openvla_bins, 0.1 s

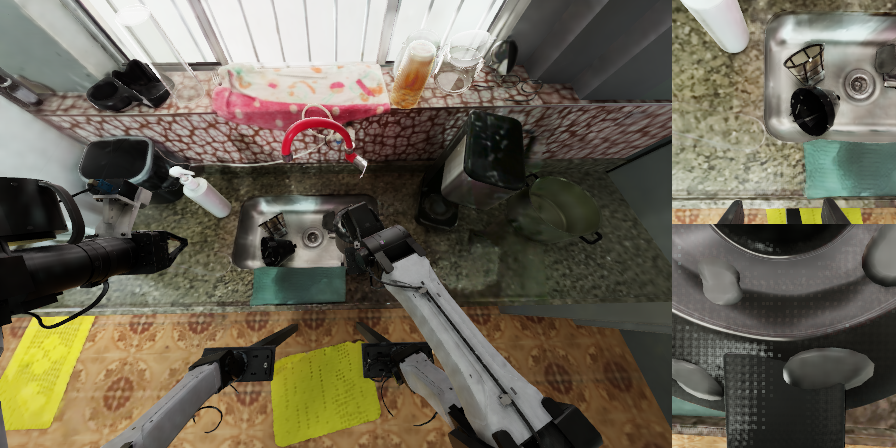R 73 105 537, -2 27 96, 99 -13 6, 28. L -333 40 377, -1 -8 100, 100 -3 1, 45. Camera 675, 1 -38 -92

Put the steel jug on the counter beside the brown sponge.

149 135 125 128 132 139 0 130 128 136 124 136 127 118
